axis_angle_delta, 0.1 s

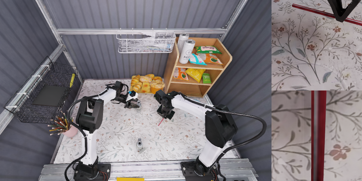R 300 -147 59, 6 -8 -99, -64 -77 2, 7. L 377 35 116, -17 -92 -36, -98 20 -4, 40. Camera -60 57 791, 64 -1 -77, -2 -100 -1

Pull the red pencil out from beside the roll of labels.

right position: -3.6 4.8 1.1; rotation: -0.09 -0.33 -0.94 4.3; gripper: 0.0
left position: 0.0 0.0 0.0; rotation: -0.97 -0.17 -0.14 0.1; gripper: 0.0
